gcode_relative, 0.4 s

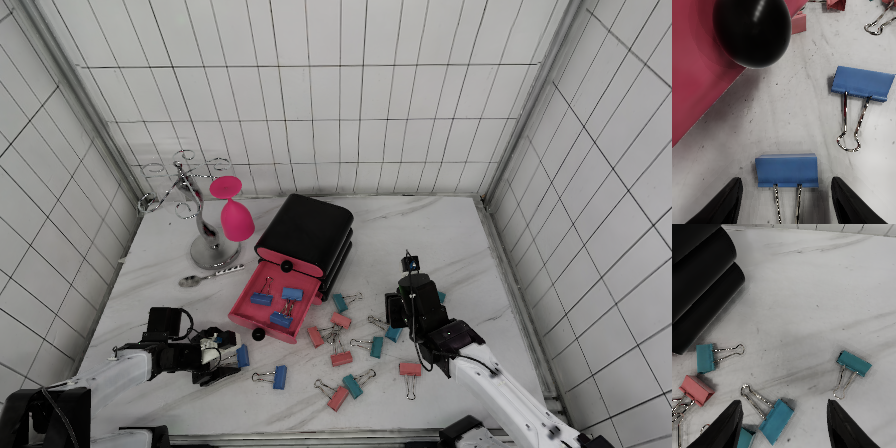R 301 -217 146, 75 6 -66, 9 -100 1, 61. L 216 185 29, 26 -69 -67, -96 -25 -12, 67. Camera -115 -57 901, 65 -1 -76, -1 -100 0

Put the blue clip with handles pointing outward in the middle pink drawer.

T1 G91 G1 X0.0 Y0.0 Z0.0 A0.0 B0.0 C0.0 S59.3
T2 G91 G1 X1.8 Y-3.8 Z-9.0 A0.2 B-0.4 C-0.4 S67.7
